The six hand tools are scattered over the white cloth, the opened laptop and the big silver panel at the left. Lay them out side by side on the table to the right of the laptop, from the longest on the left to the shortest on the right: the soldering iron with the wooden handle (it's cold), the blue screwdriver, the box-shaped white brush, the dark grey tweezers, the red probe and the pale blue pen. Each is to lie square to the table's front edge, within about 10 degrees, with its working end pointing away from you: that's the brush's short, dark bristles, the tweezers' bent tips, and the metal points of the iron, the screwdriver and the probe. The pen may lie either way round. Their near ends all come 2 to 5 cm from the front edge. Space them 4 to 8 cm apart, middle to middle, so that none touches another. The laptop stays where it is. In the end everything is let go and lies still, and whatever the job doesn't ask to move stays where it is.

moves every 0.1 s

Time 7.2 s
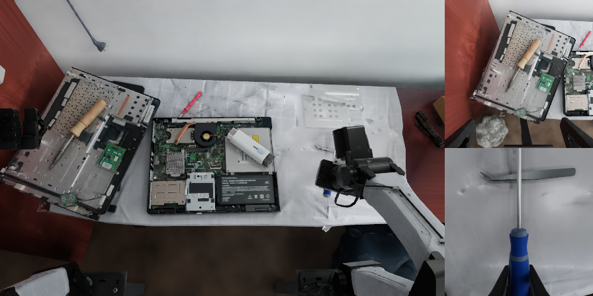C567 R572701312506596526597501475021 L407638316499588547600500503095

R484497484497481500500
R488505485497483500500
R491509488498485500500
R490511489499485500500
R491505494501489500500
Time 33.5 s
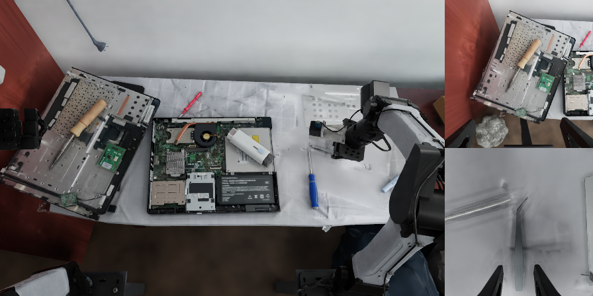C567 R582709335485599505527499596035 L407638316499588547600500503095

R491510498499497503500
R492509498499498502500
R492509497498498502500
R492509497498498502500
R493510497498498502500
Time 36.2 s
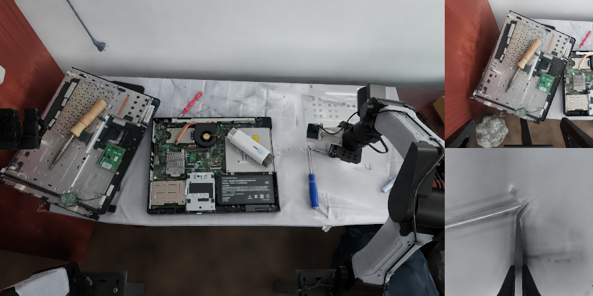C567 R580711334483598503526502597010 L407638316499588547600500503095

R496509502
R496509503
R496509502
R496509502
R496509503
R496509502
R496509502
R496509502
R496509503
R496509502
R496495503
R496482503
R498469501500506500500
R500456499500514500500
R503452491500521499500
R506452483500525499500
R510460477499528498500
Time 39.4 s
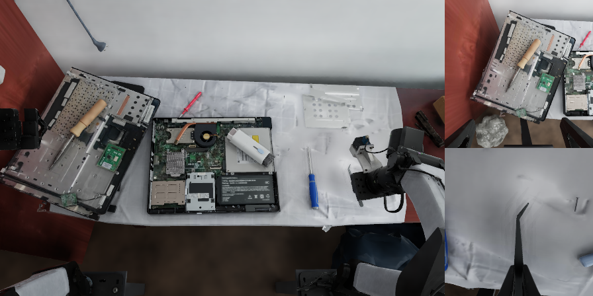C567 R591704306494599512599504516010 L407638316499588547600500503095

R508504501504513497500
R508502503505510497500
R508500506505507497500
R506502504504506497500
R506502503504505498500
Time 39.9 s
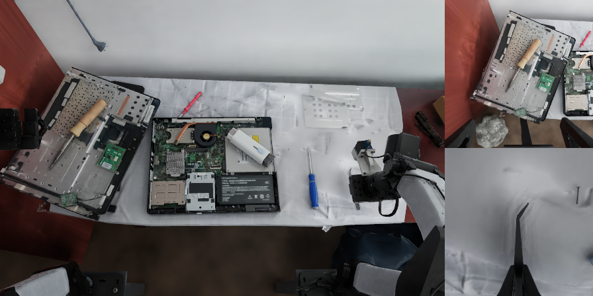C567 R591708305496599514600503507010 L407638316499588547600500503095

R506504502503505498500
R506504503503504498500
R506502503503504498500
R505500503502503498500
R505499502501502498500
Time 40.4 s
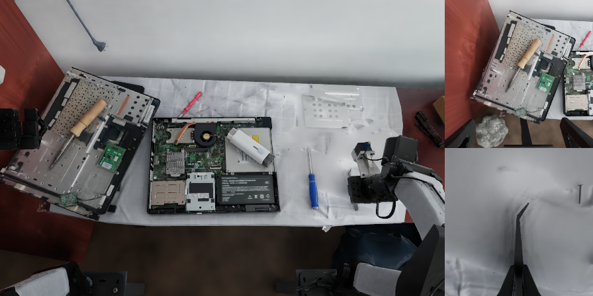C567 R591709305497599516600503505010 L407638316499588547600500503095

R505498501
R505498501
R505498501
R505498501
R505498501
R505497501
R505497501
R504497501
R504497501
R504497501
R504497501
R505499502501502499500
R507500503501503499500
R506501503501503499500
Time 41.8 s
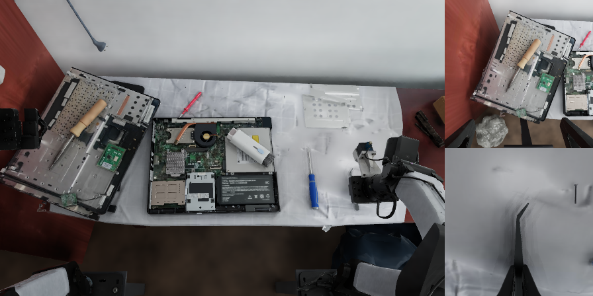C567 R592710306497599516600502503010 L407638316499588547600500503095

R505502503
R504501503501502499519
R503500502501502499519
R503500501501501499512
R502500500
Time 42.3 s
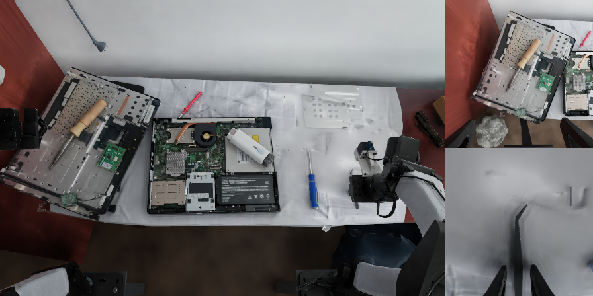C567 R593710306498599516600502502027 L407638316499588547600500503095

hold
hold
R502488499500502500500 L505493500500504500482
R503476498500503500500 L511485499499507501482
R507465500499510500511 L521485501500514502477
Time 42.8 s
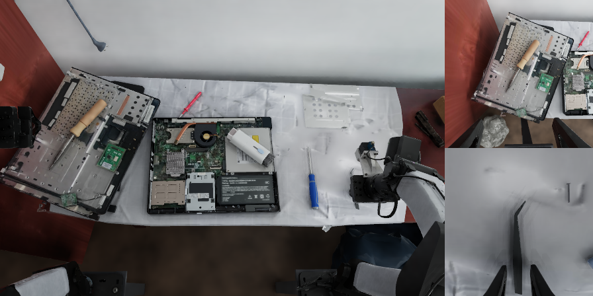C567 R594708306498599516600502501030 L408635316500588548600500500074

R512458502500517500511 L530491502500520502486
R516460501498522500506 L535501501497524502493
R518466497496525501500 L537505503497525502500
R519470496496527502500 L537507505497526502500
R521473497496527502500 L537508506497527502500
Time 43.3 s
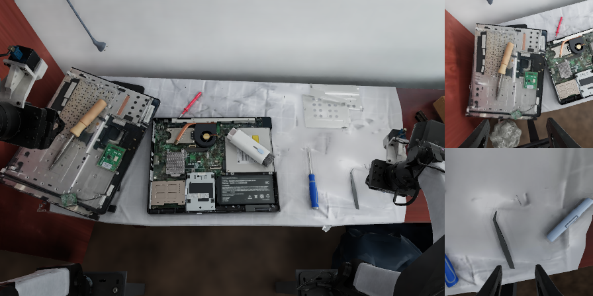C567 R601694308502599516596503474038 L422635318511589545595504470064

R523479498495527502500 L536510506497527502500
R524482500495527502500 L537512507497527502500
R526487501496527501500 L538512507498527502500
R528490502496527501500 L538512507499527502500
R528500504496527500500 L539514509500528501500
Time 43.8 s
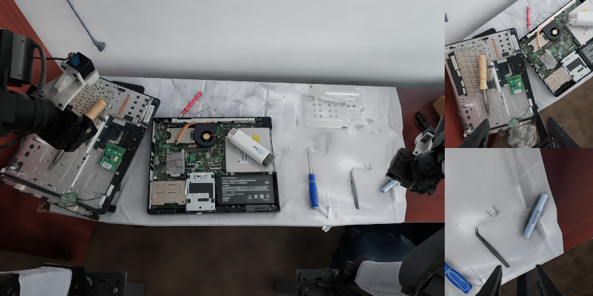C567 R611690309504599511582503443038 L437640320521591535580505440064

R528508507497527500500 L539515510500528501500
R523521508497526500500 L540518511500528501500
R521529511499525498500 L541519511500528501500
R515520511500518497500 L529514508500520500500
R512521510501511497500 L529514508500520500500
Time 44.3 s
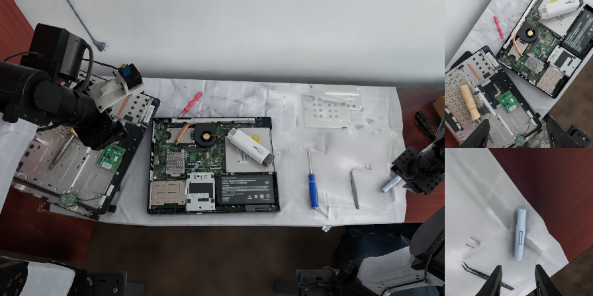C567 R618699312504600505563501423038 L450646323528592527557506418064

R510524508501506497500 L532515508501522500500
R507520505501504498500 L540519510501525500500
R505513503500502498500 L545521511501528499500
R505502503501502498500 L532514509501520498500
R505499502 L531513509501520498500
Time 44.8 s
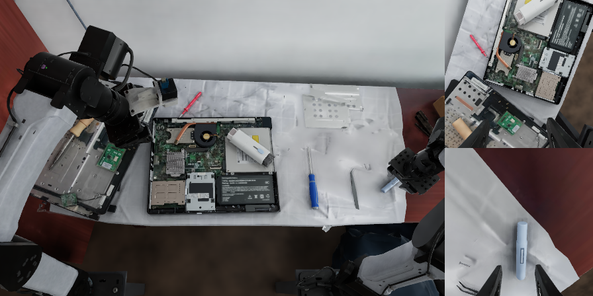C567 R619705313505600506561502421038 L463654325532593517532506406064

R504499501 L535511509502521498500
R504499500 L531508507502518498500
R503499500 L534512507501520498500
R503499500 L535514508501521497500
R503500500 L531510508502518497500
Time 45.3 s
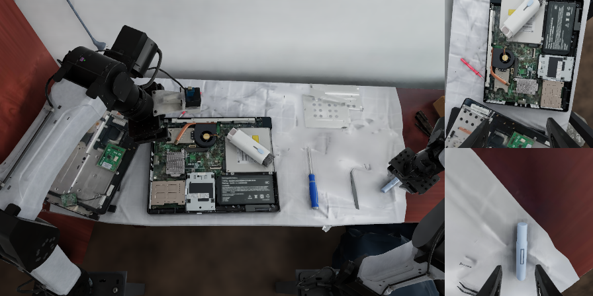C567 R619705313505600506560502420038 L474660328535593510510507401064

R503500500 L535514507501519497500
R503500500 L537515507501521497500
R503500499 L533512507501519497500
R503500499 L535516506501520497500
R503500499 L536518505500521497500
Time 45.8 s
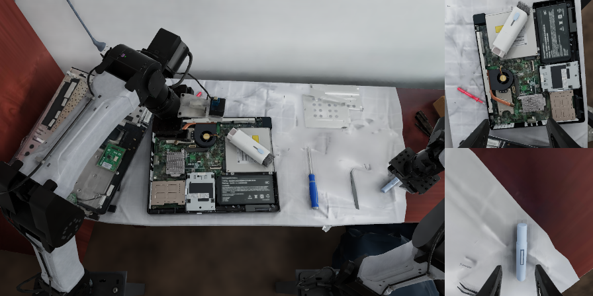C567 R619705313505600506560502420038 L486667331537593503488509401064

R502500499 L534515505500519496500
R502499499 L536518505500519496500
R502500500 L536521504499520497500
L534518503499519497500
L535521502498520497500
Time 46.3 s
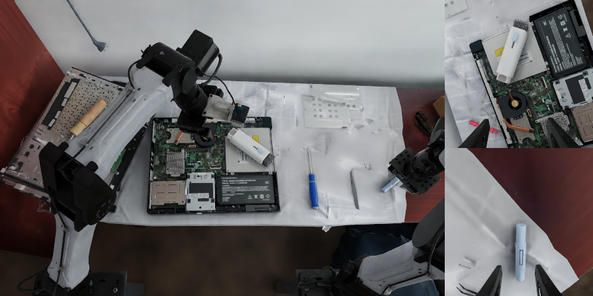C567 R620705313506600506560501420038 L500674336539592498466512407064

L533525498497520497500
L530523498497519497500
L528526495497518498500
L525526494497516498500
L522525493497513498500
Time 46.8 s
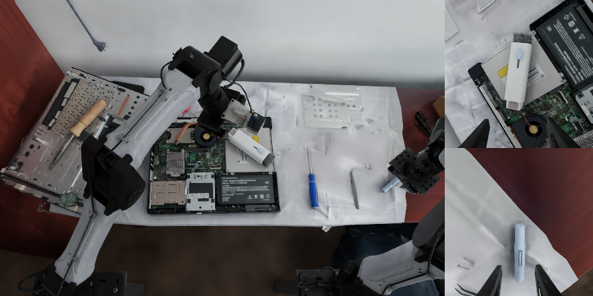C567 R620705313506600505560501420038 L511683339540591492448516416064

L519522493496511498500
L514516493496508498500
L510514493495506499500
L505515491494504500500
L505515491494503500500
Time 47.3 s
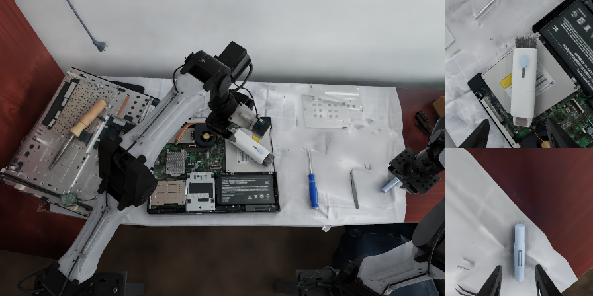C567 R620705313506600505560501420038 L516688340541591491443518420064

L504516489493502500500
L504518490493502500500
L505520490493502501500
L506519492494502500500
L506517492495502500500
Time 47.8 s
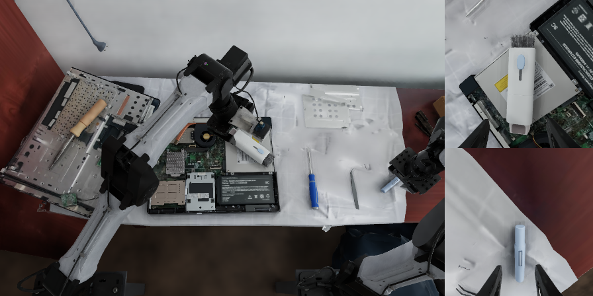C567 R620705313506600505560501420038 L516692339540591488442515420064

L505512492495502499500
L504509492495502499500
L503507492495502499500
L503507492495502500500
L503507492495501500500
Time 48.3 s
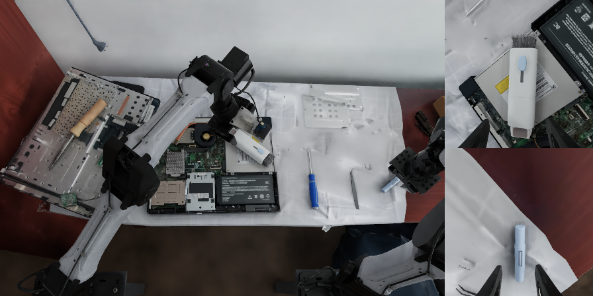C567 R620705313506600505560501420038 L517692340540591489442516420064

L502507491495501500500
L501508489494502500500
L501507490495502500500
L502504491496502499500
L502504491496501499500
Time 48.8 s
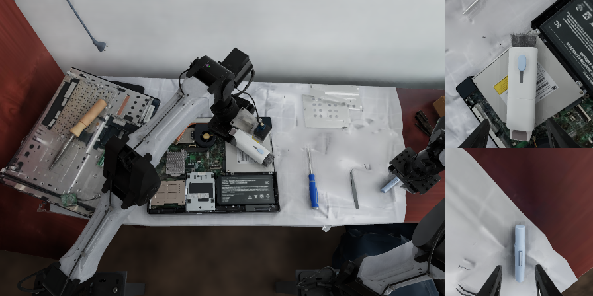C567 R620705313506600505560501420038 L516694340539591487442514420064

L502503491496501499500
L503498492497501499500
L504493494498502498500
L504492493498502498500
L503495492497502498500
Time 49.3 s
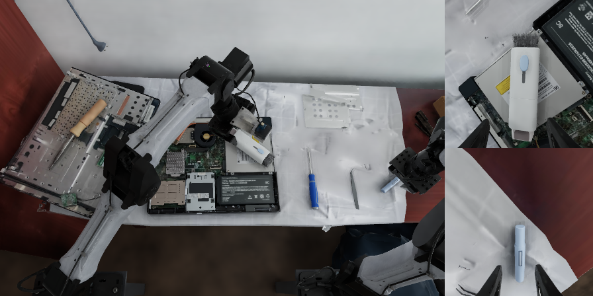C567 R620705313506600505560501420038 L517693340540591489442516420064

L501503490495501500500
L500504489495501500500
L500504489495501500500
L501503490495502500500
L503496492497502498500
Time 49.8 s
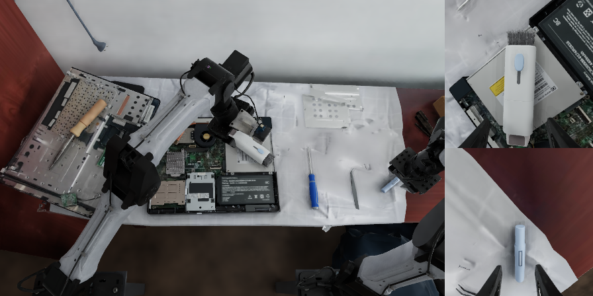C567 R620705313506600505560501420038 L516695340539591487442514420064

L503495493497502498500
L502501491496501499500
L501501491496501500500
R499507498 L505502487497503499500
R499515497 L509501483499505497500
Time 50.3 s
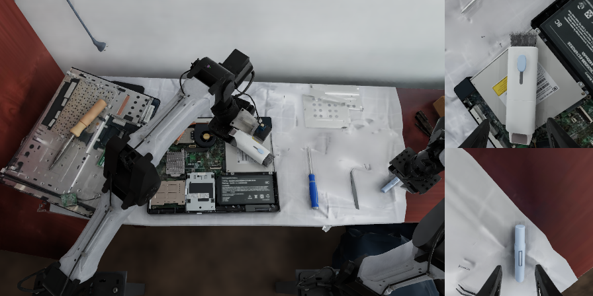C567 R620705313506600506560501420038 L517696339539591487441513420064

R499519497 L512508482499505497500
R499520496 L517506487501504495500
R499516498 L520503495503503494500
R500512500 L518504496502502494500
R500511500 L514502496501501495500
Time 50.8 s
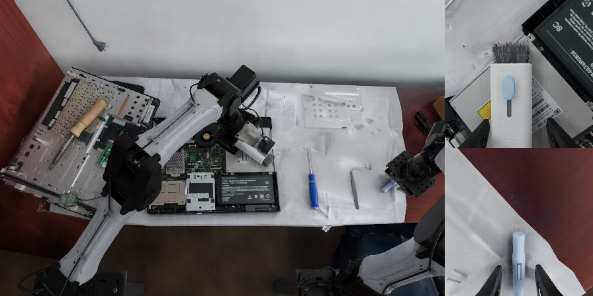C567 R620710313506600505560501420038 L521703335539591486438514423064

R499511499 L511503495500500497500
R499510498500499500495 L509499495499500497495
R498508497500499500495 L507499494499500498495
R498506497500499500494 L505499493498500499494
R498505496499499500494 L502500493497500499494
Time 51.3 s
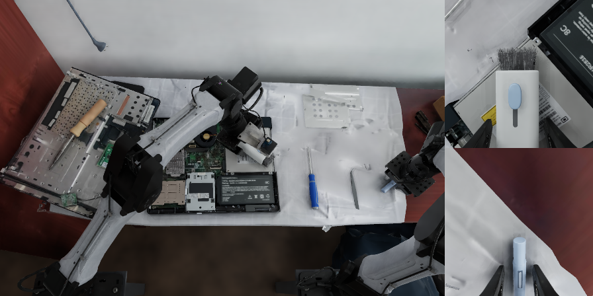C567 R621711314507600506560501420031 L523704336541591487438517423057

R498505496499499500494 L502499493498500499494
R498505496499499500494 L501500493497500499494
R497505496499499500494 L501499493497500499494
R497505496499499500494 L502499494497500499494
R498505496499500500494 L502499493497500499494
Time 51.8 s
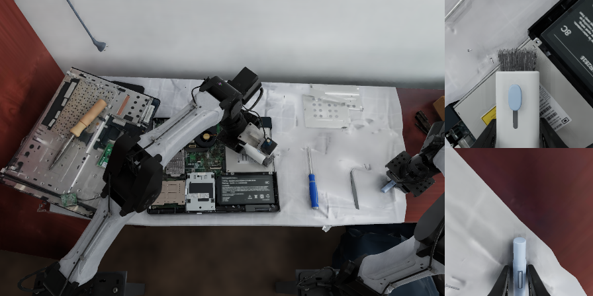C567 R621711314507600506560501420021 L523704336541590487439517423046

R498505496499499500494 L501499493497500500494
R498505496499499500494 L501499493497500500494
R497505496499499500494 L501499493497500500494
R497505496499499500494 L501499493497500500494
R497505496499499500495 L501499493497500500494
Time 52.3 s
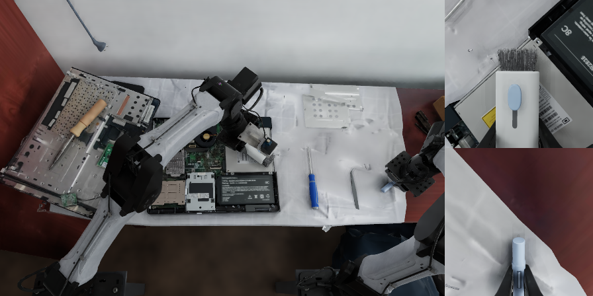C567 R621711314507600506560501420012 L523704336541590488439517423039

R497505496499499500495 L501499493497500500495
R498505496499499500495 L501499493497500500495
R498505496499499500495 L501499493497500500507
R497493496499499500507 L501488493497499500500
R497480496 L501476493497499500500
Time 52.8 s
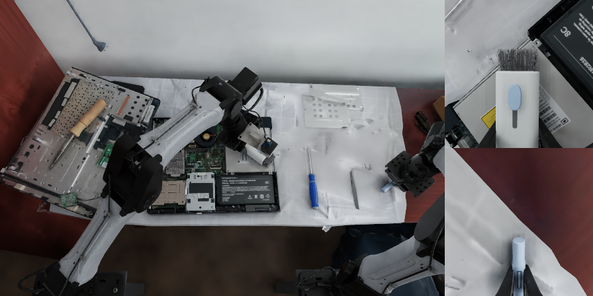C567 R620711313506600505560501420012 L523703335540591487439516422039

R497476496499492500500 L501473495497492503500
R499473498500485500500 L501476499497486505500
R500474500501478500500 L497489499495479509500
R500478498501474500500 L494497499495476511500
R499480496501472501500 L492501501496473512500
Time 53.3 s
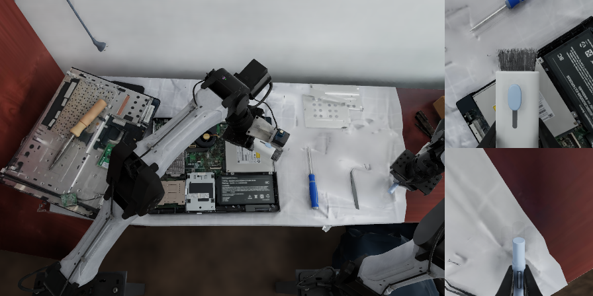C567 R621705312505600504573499432012 L525693333538592491453511412039

R497480494502471501500 L492501503497472512500
R498484493502470501500 L492496505499471511500
R498488492503469501500 L493491507501470509500
R497495492503469501500 L493492508502470508500
R496500491503469501500 L493490508503469507500
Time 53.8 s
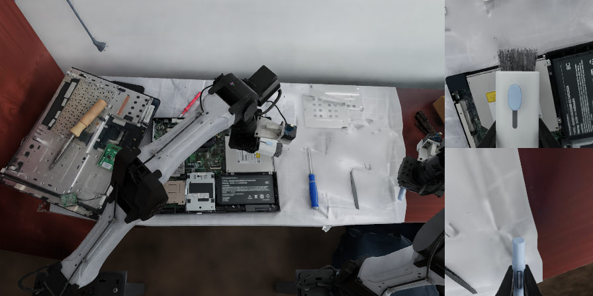C567 R622703308504600504591499459012 L524693332528596499483504401039

R494505492503469501500 L493486508504469506500
R496506495504469501500 L492482507505469505500
R497505498505470501500 L491482507506469504500
R498504501505472500500 L490482507507469504500
R497507502505478500500 L491486508508469502500
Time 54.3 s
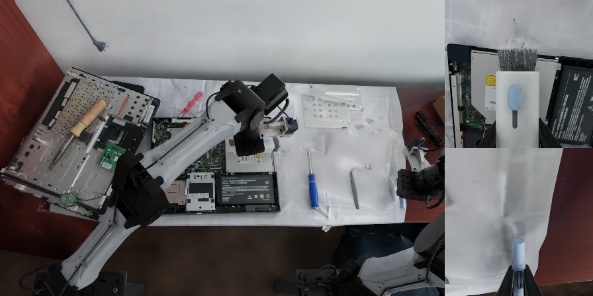C567 R621706305501600505600499490012 L522692331518598508518505402039

R496511503505483501500 L494491510510469501500
R496508503504489501500 L495495511511469499500
R497504504504493501500 L499495515513469498500
R497502504503496501500 L501494517514469496500
R496502503503497502500 L502492519515469495500
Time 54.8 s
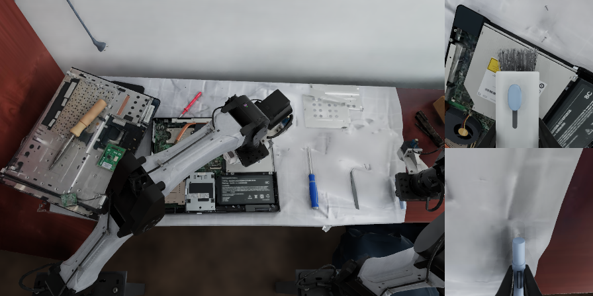C567 R622708305502600507600498500012 L520697329509598517550511414039

R495502502502498503500 L501492518515469494500
R494502501502498503500 L500491518516470494500
R494502501502498503500 L501490517517470493500
R494502501502498503500 L501490518517470493500
R494502500502498503500 L501490518518471492500
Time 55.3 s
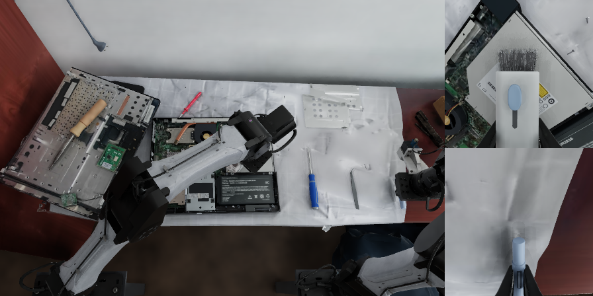C567 R622708305502600507600498501012 L519701329503596529575516436039

R494502500501498503500 L501490518517473492500
R494502500501498503500 L499487518515480493500
R494502500501498503500 L500486518513486494500
R494502500501499503500 L499488517512489496500
R494502500501499503500 L498490516511491497500
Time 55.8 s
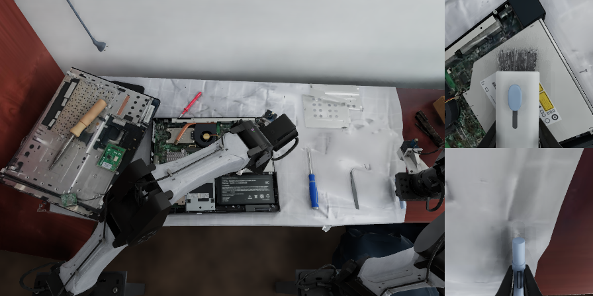C567 R622708305502600507600498501012 L520703330502593536587517453039

R494502500501499503500 L498492514510493497500
R494502500501499503500 L498491513509495498500
R494502500501499503500 L497490512508496499500
R495502500 L497490512507497500500
R496501500 L497490512507497500500
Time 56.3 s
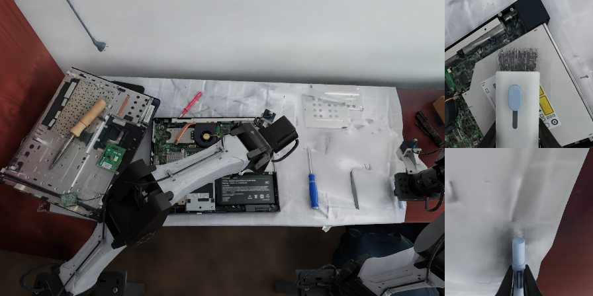C567 R621708306500600508600500501012 L520703330502592538589516457039

R497501500 L497490512507498500500
R498501500 L497490512507498500500
L497490512507498501500
L497490512507498500500
L497490512507498500500
L497490512507498501500
L497490512507498501500
L497490512507498501500
L497490512507498501500
R499502500 L495490513507498500500
R499504502 L495492513506498500500
